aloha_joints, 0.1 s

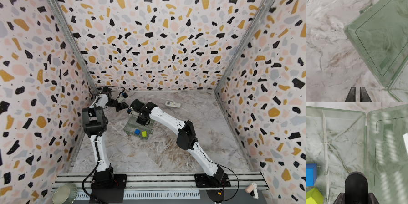R joints 52 144 141 -67 9 -20, 370 125 94, 35 18 -92, 89 -36 27, 28. L joints 8 131 107 -54 49 71, 493 247 97, 25 -73 -64, -93 -36 4, 7. Camera -129 50 868, 65 -1 -76, -1 -100 0
[0.139, 2.288, 1.867, -0.943, 0.864, 1.232, 0.07, 0.900, 2.522, 2.469, -1.163, 0.159, -0.358, 0.30]

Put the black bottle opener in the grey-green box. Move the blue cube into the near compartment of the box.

[0.139, 2.295, 1.876, -0.958, 0.879, 1.237, 0.07, 0.901, 2.545, 2.523, -1.174, 0.163, -0.354, 0.00]
